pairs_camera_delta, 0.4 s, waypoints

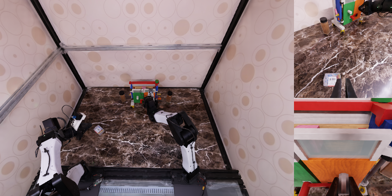R 27 0 979, 1 -50 87, 100 0 -1, 15. L -351 165 762, 56 -20 80, 77 48 -42, 9. Camera 885, -1 -64 -77

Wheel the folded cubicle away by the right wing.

R: position x=-1 y=+1 z=-1 rotation rx=+0.0 ry=+0.3 rz=-0.1 grip=-15 | L: rotation rx=-0.1 ry=+0.0 rz=+0.0
